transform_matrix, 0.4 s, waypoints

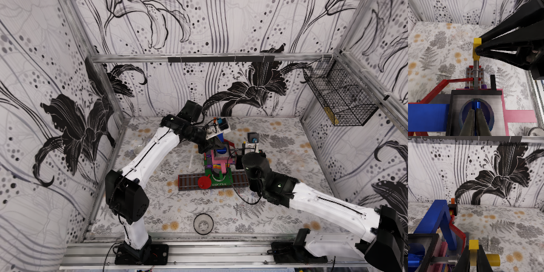R 314 -100 297, 97 4 -24, 4 -100 1, 9. L 322 -7 289, 3 -78 -62, -100 -7 3, 3. Camera -129 58 897, 64 0 -77, -1 -100 -1
right matrix: 0.239 0.038 0.970 0.314 0.015 -0.999 0.036 -0.100 0.971 0.006 -0.240 0.297; gripper: 0.009
left matrix: 0.063 -0.997 0.034 0.322 -0.620 -0.066 -0.781 -0.007 0.782 0.028 -0.623 0.289; gripper: 0.003

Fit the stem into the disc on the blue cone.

right matrix: 0.246 0.042 0.968 0.313 0.015 -0.999 0.040 -0.095 0.969 0.005 -0.247 0.296; gripper: 0.000
left gripper: 0.000
